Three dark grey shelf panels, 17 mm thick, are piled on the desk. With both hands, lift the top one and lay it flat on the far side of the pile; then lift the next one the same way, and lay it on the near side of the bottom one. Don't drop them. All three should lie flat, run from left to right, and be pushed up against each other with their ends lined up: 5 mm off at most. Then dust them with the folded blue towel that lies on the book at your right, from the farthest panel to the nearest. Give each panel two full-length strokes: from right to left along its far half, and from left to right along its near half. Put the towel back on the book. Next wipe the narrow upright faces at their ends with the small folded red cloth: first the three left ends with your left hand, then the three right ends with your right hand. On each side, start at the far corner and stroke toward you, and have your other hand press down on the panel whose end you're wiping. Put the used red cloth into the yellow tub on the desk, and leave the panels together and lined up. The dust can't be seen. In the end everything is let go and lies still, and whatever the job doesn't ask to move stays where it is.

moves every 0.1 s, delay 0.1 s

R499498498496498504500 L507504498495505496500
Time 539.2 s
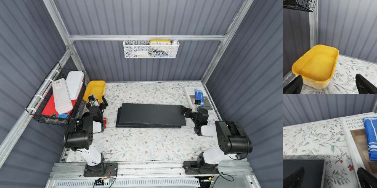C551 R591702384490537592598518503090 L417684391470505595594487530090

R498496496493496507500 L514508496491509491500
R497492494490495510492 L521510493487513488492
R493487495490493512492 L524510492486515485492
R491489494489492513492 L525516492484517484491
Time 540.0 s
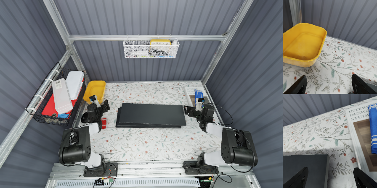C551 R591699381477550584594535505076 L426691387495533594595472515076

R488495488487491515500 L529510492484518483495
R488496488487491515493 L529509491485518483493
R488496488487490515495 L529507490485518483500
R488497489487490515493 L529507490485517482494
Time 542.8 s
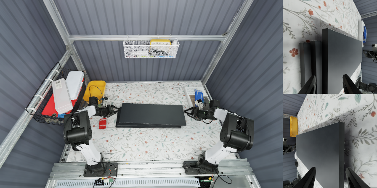C551 R586704371430557543563578498051 L455706376573556538561421500047

hold
hold
hold
hold
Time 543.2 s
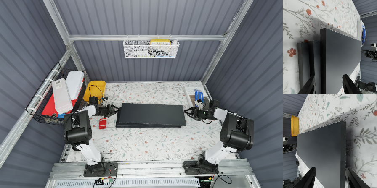C551 R585704371430557543562579498051 L455705376574556538560420499047

hold
R499506500 L500506500
R498512500 L501510500
R496518499 L502514500
R496523498 L503517500
R495524498 L503519499501500500500
R494522500 L503519499
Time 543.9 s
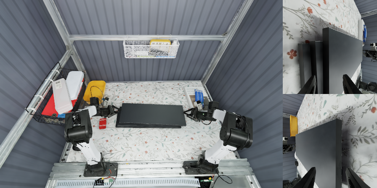C551 R585708371430557543562579497051 L456709376574556537560420499047

R495516501 L501513499
R497509501 L500507499
R494506501500501500495 L500503500
R490505500500501500495 L500503499
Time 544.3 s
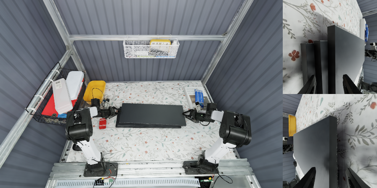C551 R584711371429556543561579498050 L457712376574556537561420498047

R485506498499500500494 L500504498
R485505499 L500504497
R491505500 L500503497
R498505501 L500502499
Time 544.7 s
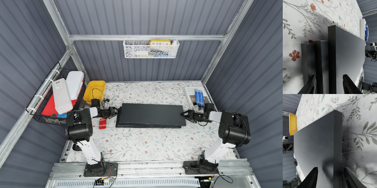C551 R580713371428555542560580498043 L457712376574556537561420498047

R501505500500502498500
R502505499
R501506499499502498495
R501506498499502498495
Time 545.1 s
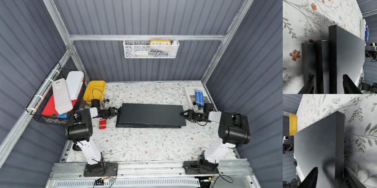C551 R580712372428555542560580499042 L457713376574555538560420498047

R501506498
R501506498
R501504499
R501502500
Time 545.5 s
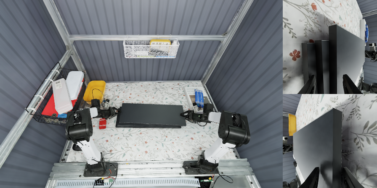C551 R580714371429556543561579498039 L457713376574555538560420498047

hold
hold
R500501500500500499495
R500501500500500499495
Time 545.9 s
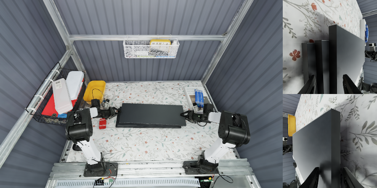C551 R580714371429556543561579497038 L457713376574555538560420498047

R501501500500500499490
R501502500499500499490
R502502500499501499490
R502502500499501499495
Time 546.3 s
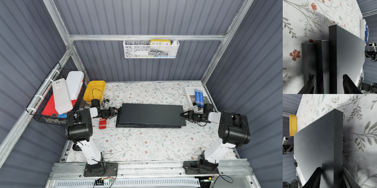C551 R579713371428555543560580498033 L457713376574555538560420498047

R502502499499500499495
R501492499499500499495 L501499499
R500483500499500499505
R500473500 L502498499500500500507
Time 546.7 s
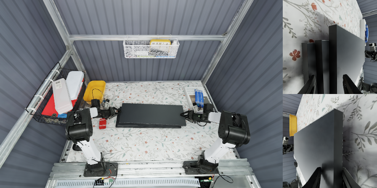C551 R579713371428555543560580498033 L457713376574555538560420498047

R499464503 L502497500500500500507
R500467507504500499500 L502496500
R501474507504500500500 L501497500
R498481507504500501500 L501498500
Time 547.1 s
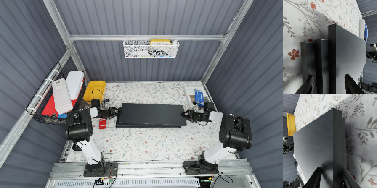C551 R579709369430559541563578495032 L457713376575555537560420498053

R495483508504500502500 L501498500
R491484509504500502500 L502498500
R487485509505500502500 L502498500
R485486509505500501500 L501498501
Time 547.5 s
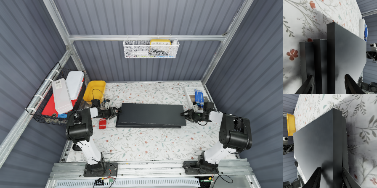C551 R578709369430559541563578493032 L458713376575555537559420498053

R485488508505500502500 L499498501
R487488508506500502500 L499498501
R488488507506499502500 L499498501
R491487507506499501500 L499498501
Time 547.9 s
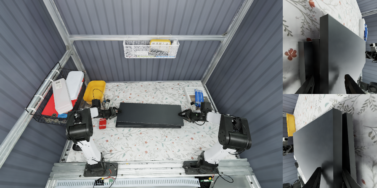C551 R574710369431559541562578492033 L458713376575555537559419499053

R493485508506499501500 L499498501
R495485507506499501500 L499498502
R496486507506499501500 L499498502
R496486506506499501500 L498501502501500501495
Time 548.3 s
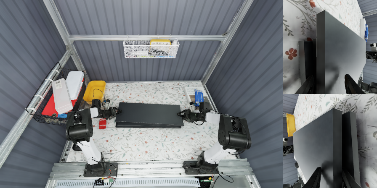C551 R573710370431559541562578492033 L458712375574556537560420499053

R497485507506499501500 L496504502501500500495
R497487506505499501500 L495504502501500500490
R498489505504499502500 L496505502501500500491
R498491505503499502500 L497505501501501500490
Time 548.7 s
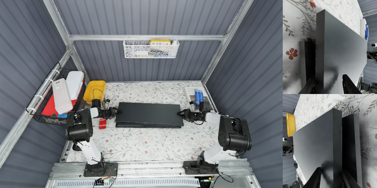C551 R572709370431559542563577494033 L458713376574556537560420499043

R498491504503499503500 L497505501501501500490
R498492504503499502500 L498504501501501500490
R498492504503499502500 L499503501501501499490
R499492504503499502500 L499503501501501498490
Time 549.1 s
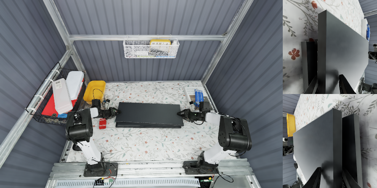C551 R572709370431559542563577494032 L457713376573557537562421499034

R499492504503499502500 L499503501501501499495
R499492504503499502500 L500503501501501499495
R498493504503499503500 L500497500500501499495
R498494504503499504500 L500492500500501499505
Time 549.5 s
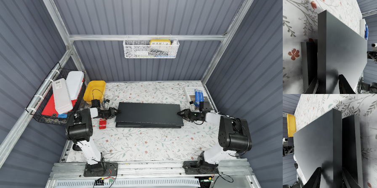C551 R572708370431559542563577494032 L457713376575555538560420498033

R499495503502499504500 L500488500
R499496502502499503500 L501488501
R499498502502499503500 L501486501501501499500
R499499501502499502505 L501483502
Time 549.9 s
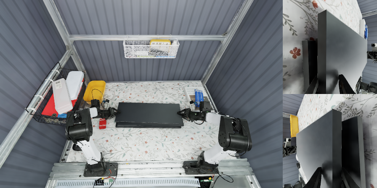C551 R572707371430557543561579495031 L457713375575555537559419500033

L501481502502501498500
R499502500501499502500 L501478502502501498500
R500503500 L501476503503501498500
R500504500 L502476503504501498500
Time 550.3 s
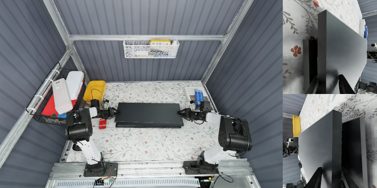C551 R572706371428555543559581496030 L456712375575555536559419502033

R500504499 L503477504504501498500
R500504499 L503477504505501498500
R500504498 L503477504505501498500
R500503498 L502477505505501498500
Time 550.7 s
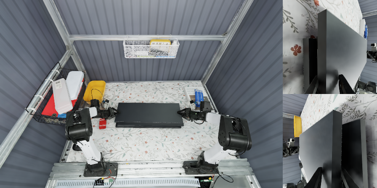C551 R572706372428553544558581496029 L456712375575555536558419503033

R500503498 L502477505505501498500
R500503498 L502478505505501498500
R501504498 L502480506505501498500
R501505497 L502485505504501498500
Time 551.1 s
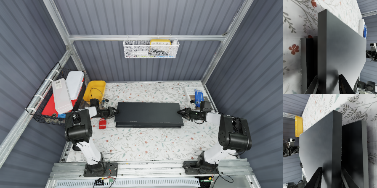C551 R572705372427552544557582498029 L456710375575555536559419502032

R501506497 L502490504503500498500
R501507497498500498500 L502494503502500498500
R501507497498500498500 L502495503502500497500
R501507497498500498500 L502495503502500497500
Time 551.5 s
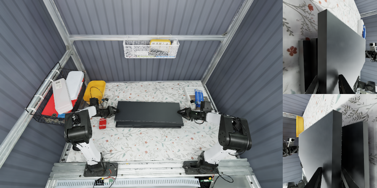C551 R572705372426551544556583498029 L456708375575555537559419500032

R501506497 L502495502502500498500
R501505497 L502496502
R501505497 L503496501
R501504498 L502497500
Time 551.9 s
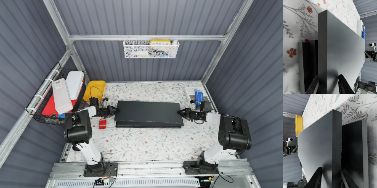C551 R572706372426552544557582498030 L456707376575554538559419499032

R500503499 L502498499
R500502499 L502499498499501498505
R500502499 L503499498
L502499498
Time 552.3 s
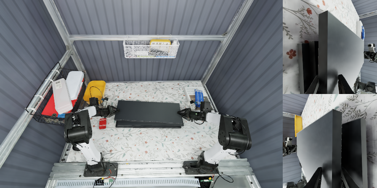C551 R572706371427553543557582497030 L456707376575554538559419499031

L502500498
L502500498
L502500498
R500500514 L501500510499500499500
R499500528500499500500 L500500522
R499498542501498500500 L499501533500499499500
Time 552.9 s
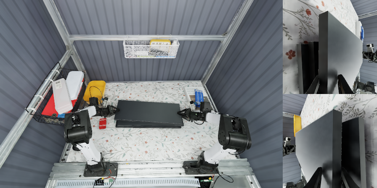C551 R572708372427554542558582496030 L456706378575553539558418499030

R499493549502498500500 L500508536499499500505
R500491549 L501512535498498500500
R500492547502499500500 L501512534
R500492547501499501500 L501512535498498502500
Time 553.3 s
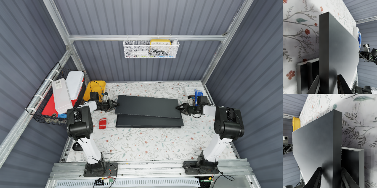C551 R572709385426554540558581498030 L455704389576551540556417499028

R500492548501499501500 L501512536499498502500
R499492547 L501513535499497502500
R499492545501499500500 L500514535498497503500
R499492543 L500515534498497503505
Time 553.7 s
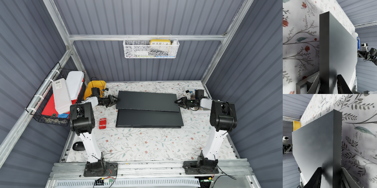C551 R572709400425553539558582501030 L455703400576550542555416500027

R499492541 L500515534498498504500
R499493537500500500500 L500516532498498504500
R499493535 L500517530498498505500
R499499529501500500500 L500522525499498505500
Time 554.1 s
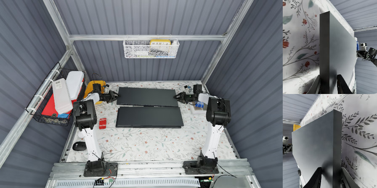C551 R572709412424553538558582502030 L455703410576549543554416500027

R499504524502500501500 L500527521501498505500
R499511516504501501500 L500534514503498506500
R499514513507501500500 L500538512506498506500
R499512511508501500500 L499537511507498506500
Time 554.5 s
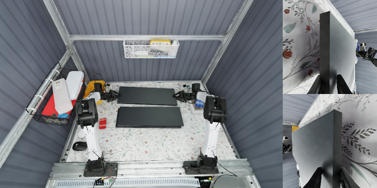C551 R572714417424553538558582502030 L455707414576548543553415500027

R499511509508501500500 L499537509507498506500
R499507505507501501500 L499533504505498506500
R499504500505501501500 L499529499504498506500
R498498496504501501500 L499524494503498506500
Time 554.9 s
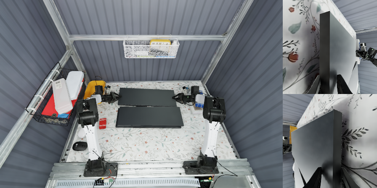C551 R572719417424551540558581505031 L455712414576547545553415497027

R498497490503501501500 L499521489502497506500
R499497485 L499520485501497507500
R499498481 L500516483500497508500
R498498485497500502500 L499512489500497508500
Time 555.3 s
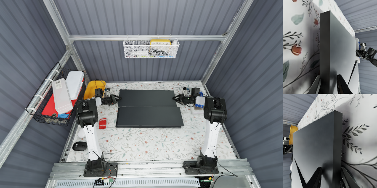C551 R572719414425550543559580510030 L455715410577544546551414495027

R497498489497500502500 L498512494500498508500
R497498492496500502500 L498512497500498508500
R497498492496500502500 L498513497500498508500
R497498492496500502500 L498513497500498508500
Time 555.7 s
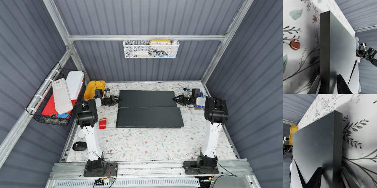C551 R572719413425549544559580511030 L455715409577544546552415495027

R497498492496500502514 L498513497500498508514
R497498492496500502507 L498513497499498508511
R498499493495501502500 L497513499499497507506
R500502495494501503500 L496509501499497505500
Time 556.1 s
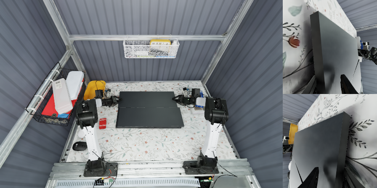C551 R572718413425550544560579513039 L456716408576546546554416495039

R499500495494501504500 L496504503500498504500
R499500495494501504500 L496500504501498503500
R499500496495501504500 L496500504501498502500
R503500495495501503500 L492500503
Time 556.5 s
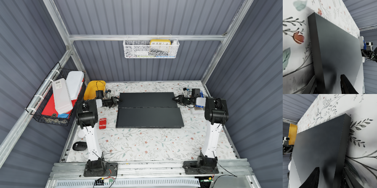C551 R572718412425550544560579512038 L456718407574549546556418496039

R505499494496500503500 L489499501
R508499493497500503500 L487499500
R507499494498500502500 L487499500
R509499496 L486499499
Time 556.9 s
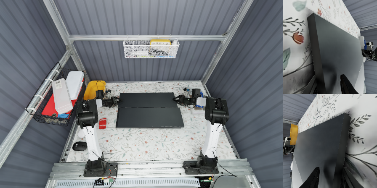C551 R572718411424550543558581509038 L456718407574549546557418495039

R510499497 L484499499
R513499498 L481499499
R512499499 L482499500
R512500502 L484500500
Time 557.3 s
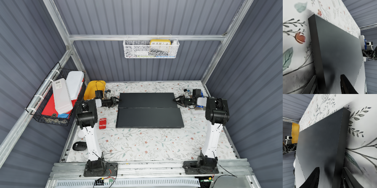C551 R572718409423549540556582508038 L454717407574549546558419494038

R511500505502502498500 L488503500
R510500506503502497500 L490506499497498500500
R510499507503502497500 L490509499496498500500
R510499507503502497500 L490511498495497500500
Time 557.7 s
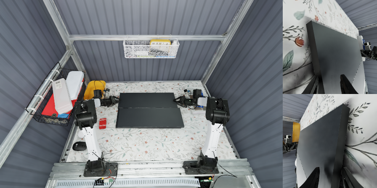C551 R573718408422549539555583507038 L453715407574547547558419490038

R510500507503502497500 L491513498494497500500
R509500507503502497500 L494514496494498499500
R506499506503502497500 L497513497495498500500
R503499506502501498500 L499512498496499500500
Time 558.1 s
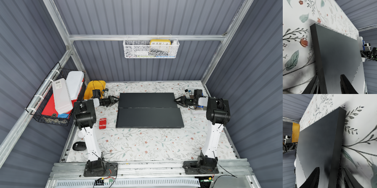C551 R575718408423549540556583507038 L451714407574548548558419492038

R502499505 L500512498496499500500
R502499504 L500511498497499500500
R500499502 L500509499
L499505500
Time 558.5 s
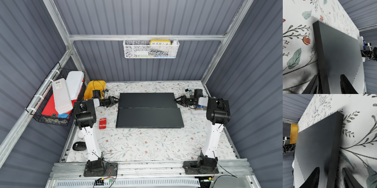C551 R575718410424550541558581507038 L451716407574548547557418494038

L499503500
L499502500
hold
hold
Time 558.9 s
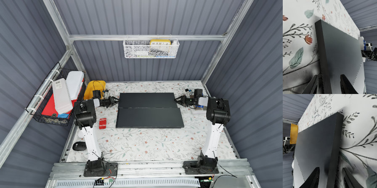C551 R576718410424550542558581508038 L451717407574549547557418495038

R499497503 L501499504
R499494506 L502496508
R498492508 L503493512
R497494506 L503489515
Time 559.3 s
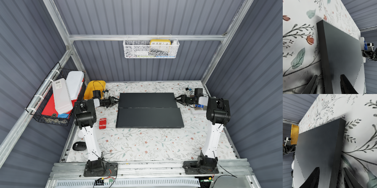C551 R576716412425549543558580510038 L451717408573549547557418496038

R492499498496498503500 L508490508500502499500
R487503492494497504500 L515493501499504497500
R482506488493496505500 L520496495498505496500
R478505487494495506500 L522496493498506495500
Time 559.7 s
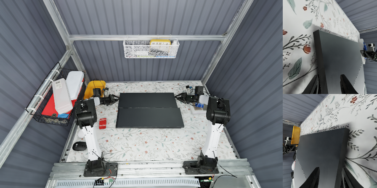C551 R576713414424549544559580512038 L451715411573549547558418495038

R475504486494494507500 L522493493498507494500
R475503485494494507500 L523493491498507494500
R472503484493493508500 L528492490498509493500
R467502482493491509500 L532491488498510492500
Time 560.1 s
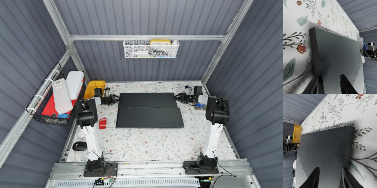C551 R574713414423548543557581513038 L453715410574549546557418494038

R468502482493491509500 L532491488498510492500
R468502482493492509500 L531491488498510492500
R469501484494492508500 L531491491498510492500
R469501486494492508500 L531490494499510492500
R469501487495491508500 L531490496499509492500
R469500489496492508500 L531489498500509492500
R470501490496492507500 L531489500501509493500
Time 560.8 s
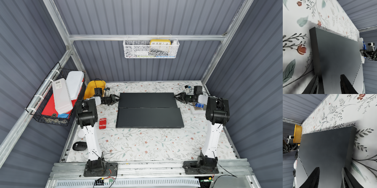C551 R572712414422547542556582514038 L454715411574549546557418495038

R480504493495495505500 L528489501501509494500
R492506496496498504500 L522489500501507494500
R495507496495499503500 L517490498501506494500
R496512494494499503500 L515493496501506494500
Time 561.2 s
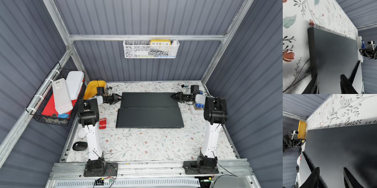C551 R566710413419544538553583518038 L458715412576548543556417493038

R496514494494499503500 L515495496500506494500
R497517494494499503500 L516497496500506494500
R496519493494499503500 L516500495500506494500
R496518494494499503500 L515499495500505495500
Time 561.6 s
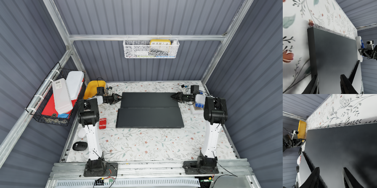C551 R566710413418544537553583517038 L458715413577547543555417493038

R496515494494499503500 L515499495500505495500
R497514494495499503500 L515499494500505496500
R497513494495499503500 L514499494500505496500
R496513494495499503500 L515499494500505496500
R496513494495499503500 L514499494500505496500
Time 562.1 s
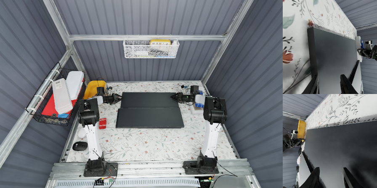C551 R566712413418544537553583517038 L458715413578546543554416492038

R497511495495499503500 L514499494499505496500
R498507496497500502500 L512499494499504497500
R499503497 L510499495499504497500
R500504498 L508500496499503498500
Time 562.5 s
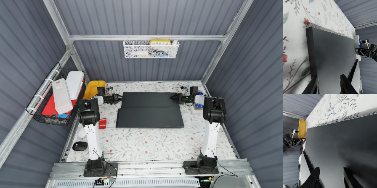C551 R566714412417543535551585515037 L460715412579544542552415490038

R500504498 L504501497
R500503498 L501501498
R500503498 L500501498
R500503498 L500501498
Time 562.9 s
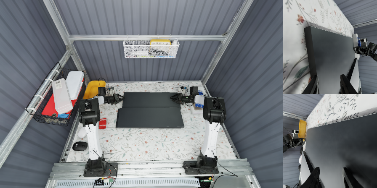C551 R566714412417543535550585514037 L461714412581543540551415489038

R500503498 L500501498
R500503498 L500501498
R500503498 L500501498
R500503498
